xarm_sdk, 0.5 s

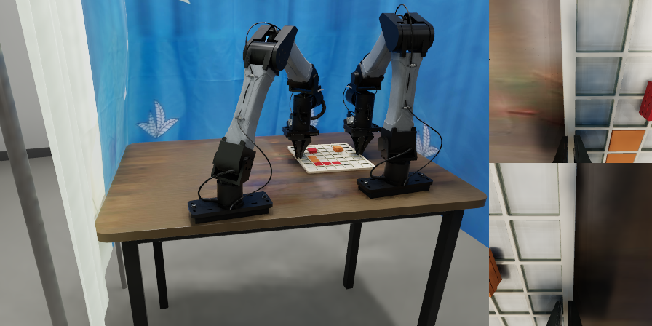R 240 -267 18, -4 1 -100, -9 -100 -1, 7. L 260 -59 20, -1 2 -100, -9 -100 -2, 7. Camera -798 414 482, 89 -24 -39, -27 -96 0
right.set_servo_cartesian([240.3, -266.8, 18.2, -179.6, 2.5, -5.0])
right.set_gripper_position(66)
left.set_servo_cartesian([259.8, -59.1, 20.4, -179.1, 0.6, -5.0])
left.set_gripper_position(65)

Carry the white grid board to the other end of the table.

right.set_servo_cartesian([244.1, -269.1, 17.2, -179.9, 0.9, -3.0])
right.set_gripper_position(0)
left.set_servo_cartesian([257.9, -60.7, 16.9, -179.2, 1.0, -2.9])
left.set_gripper_position(0)
